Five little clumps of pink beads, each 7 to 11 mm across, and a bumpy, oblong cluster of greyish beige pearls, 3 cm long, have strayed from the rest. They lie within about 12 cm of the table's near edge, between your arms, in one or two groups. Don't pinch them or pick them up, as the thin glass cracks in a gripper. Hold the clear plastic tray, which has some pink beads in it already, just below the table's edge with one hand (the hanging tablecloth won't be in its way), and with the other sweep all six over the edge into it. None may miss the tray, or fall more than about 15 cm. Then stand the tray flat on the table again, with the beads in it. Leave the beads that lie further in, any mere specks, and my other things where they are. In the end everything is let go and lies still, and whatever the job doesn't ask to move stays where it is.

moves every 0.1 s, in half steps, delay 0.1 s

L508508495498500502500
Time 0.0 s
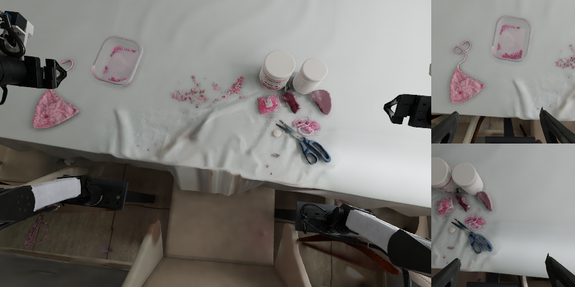C576 R613639308504587550600501492092 L394639332504588548599501489092

L513516493494500505500
L531534483491498509484
L540544474489496513484
L530534477493492513492
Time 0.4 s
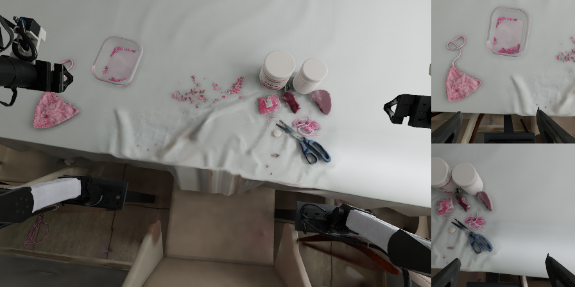C576 R613639308504587550600501492092 L398644330504591541599502485080

L526528479495488515483
L530532477495486515484
L540544474492488517492
L522528482497486512500
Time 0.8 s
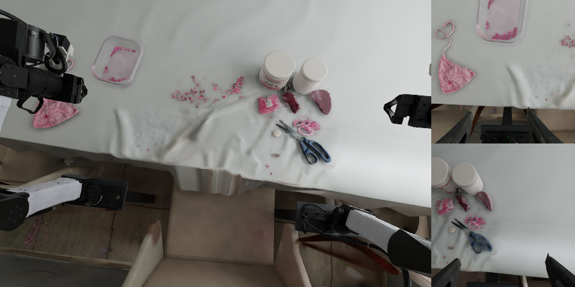C576 R613639308504587550600501492092 L406653325497594533598509484060

L521530484497486512483
L528538479493486515484
L540552474488488517492
L525538484491486513500
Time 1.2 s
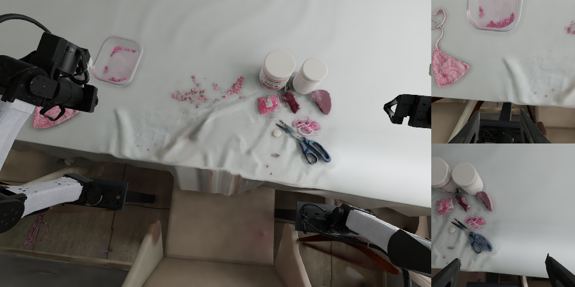C576 R613639308504587550600501492092 L412659321489596527597516484044

L525540484491486515483
L532544481491488515484
L544556474488490517492
L527540483491488515500
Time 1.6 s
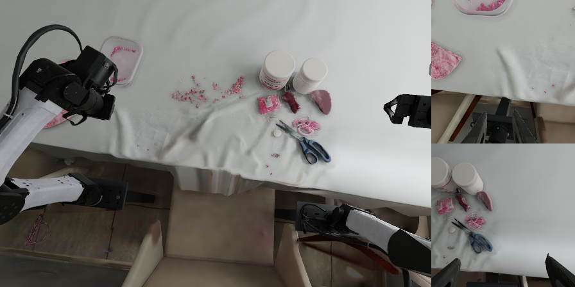C576 R613639308504587550600501492092 L419667317481596519596522483028

L527540483493486515484
L532544481493488515484
L544558474488490517493
L528540481493490513500
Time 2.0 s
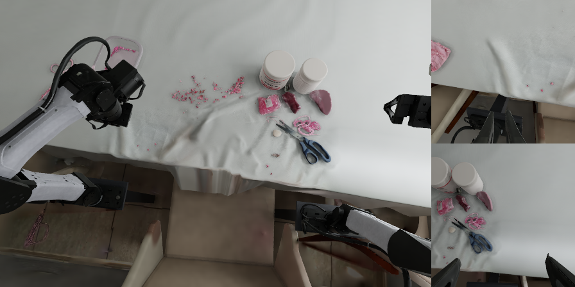C576 R613639308504587550600501492092 L425675314473596512594528483012

L526542481495490511495
L532548479495490509494
L536554478493492509500
L534558481495492507496
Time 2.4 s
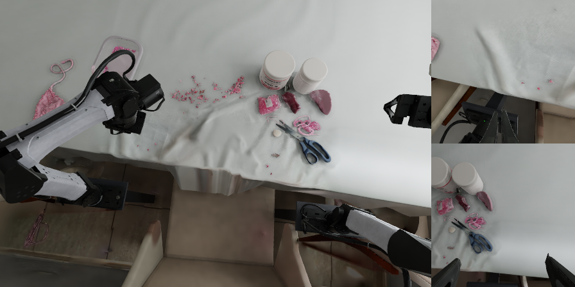C576 R613639308504587550600501492092 L430683310466594506592535483002

L531552483498492502500
L525546484500494500500
L517534488500494500500
L515528491
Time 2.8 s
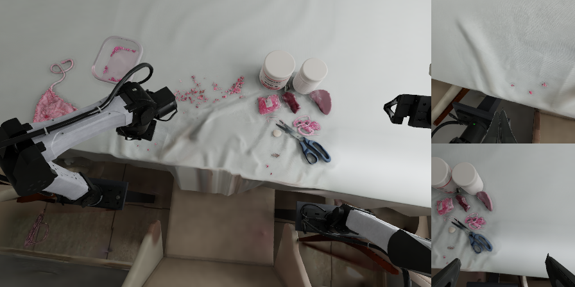C576 R613639308504587550600501492092 L434691307463593503591537483000

L515526493
L513526491
L511524491
L511522493
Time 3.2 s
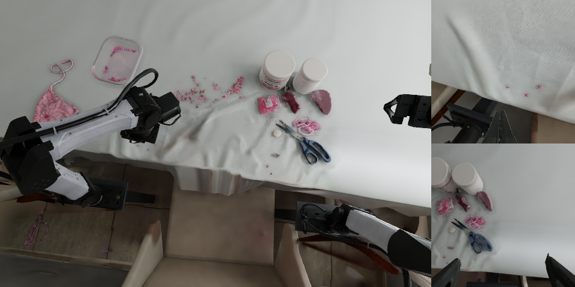C576 R613639308504587550600501492092 L436695306463593503591537484000

L512518495
L510518495
L510518495
L509516493
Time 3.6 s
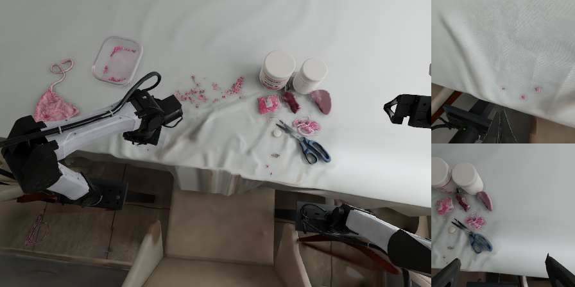C576 R613639308504587550600501492092 L437697305463593503592537484000

L508512495
L508508497
L506506499
L506506499
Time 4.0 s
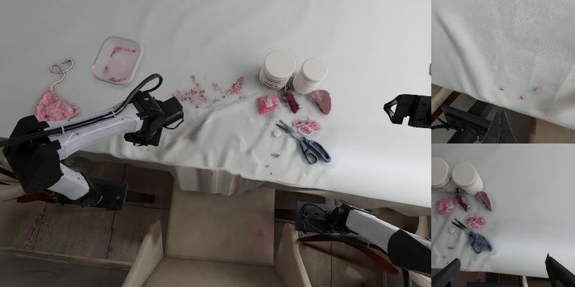C576 R613639308504587550600501492092 L437699305463593503591537484000

L506506499
L506506499
L504504498
L502502498
hold
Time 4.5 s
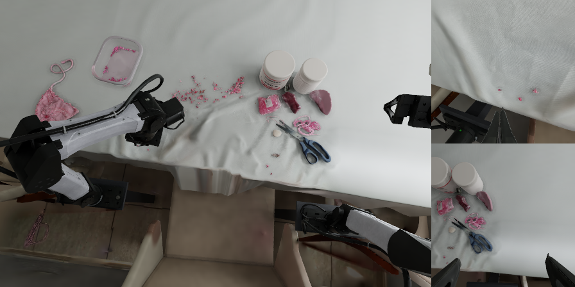C576 R613639308504587550600501492092 L438699305463593503592537485000

hold
hold
L504510498
L508520495
L511540491
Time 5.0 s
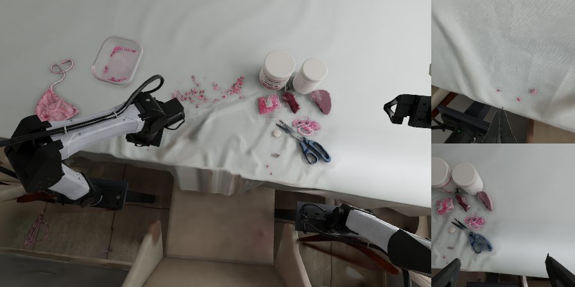C576 R613639308504587550600501492092 L438700305464593503592536485000

L513548491
L509540489
L505532491
L504528496
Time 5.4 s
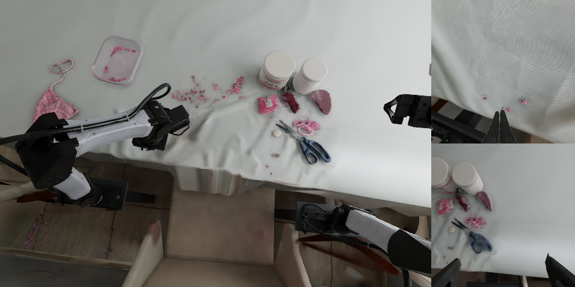C576 R613639308504587550600501492092 L440708303463593503592537485000

L502520498
L498518498
L500516500
L500514500
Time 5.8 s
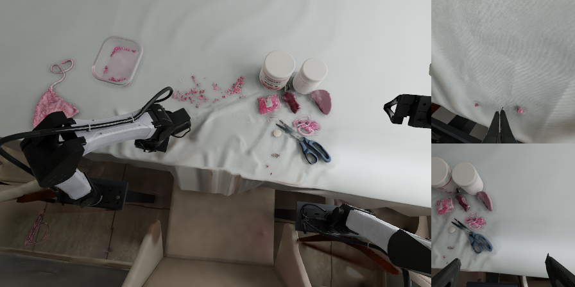C576 R613639308504587550600501492092 L441711303463593503592537485000

L498514498
L498514498
L498518498
L498520498
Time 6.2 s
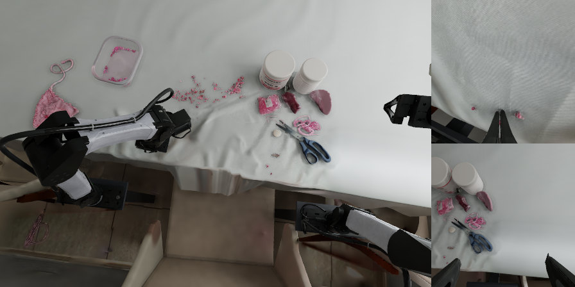C576 R613639308504587550600501492092 L441713303463593504592537485000

L498524498
L498524498
L498524498
L498524498
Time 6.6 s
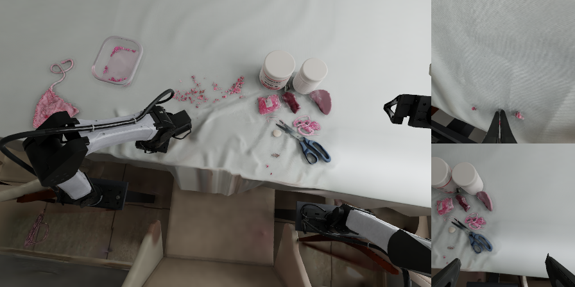C576 R613639308504587550600501492092 L441713303463593505591538485000

L498522498
L498522498
L498522498
L498522498
L498522498
L500520500
L500516502
L505510506
L509506509
L523506506
L537506505
L555506503
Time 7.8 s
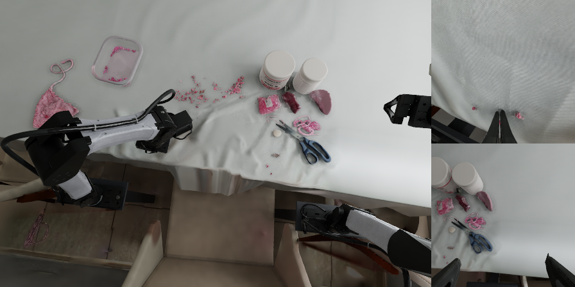C576 R613639308504587550600501492092 L441713303461592504591540484000

L574506501501498494500
L588506496499498490500
L590506491499496490500
L589508487497496490500
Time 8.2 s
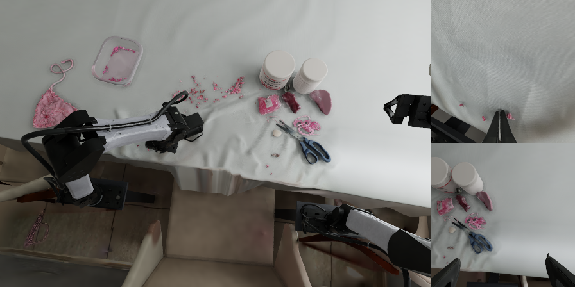C576 R613639308504587550600501492092 L449713304459591506590542484000

L589508485495496490500
L589508483495496490500
L589508481493496491500
L587508482495496492500
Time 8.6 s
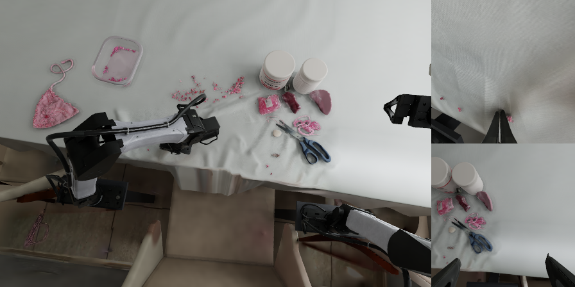C576 R613639308504587550600501492092 L460713302460591507590541484000

L587508482495496492500
L585508482495496492500
L585508482495496492500
L583508482495496494500
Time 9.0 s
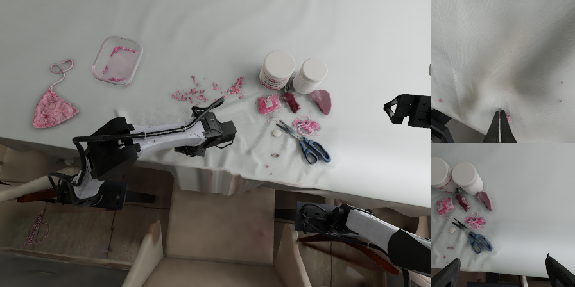C576 R613639308504587550600501492092 L472713301460591507590541484000

L579510484495496494500
L571510485495496494500
L563508486495496494500
L545492490495496494500
